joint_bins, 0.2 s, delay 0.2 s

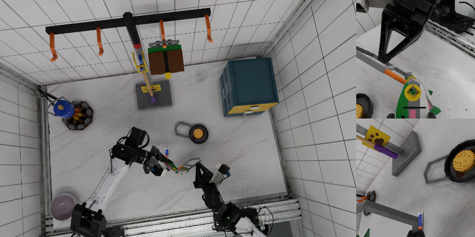R joints 42 51 13 15 25 65, 266 -163 140, 90 24 -35, -13 -63 -77, 4. L joints -30 120 95 -58 65 98, 283 -37 165, -42 -81 -42, -80 54 -25, 27. Camera 283 -74 1164, 19 -3 -98, -14 -99 0

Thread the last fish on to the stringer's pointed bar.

129 128 128 128 129 128 0 128 130 130 126 128 129 46
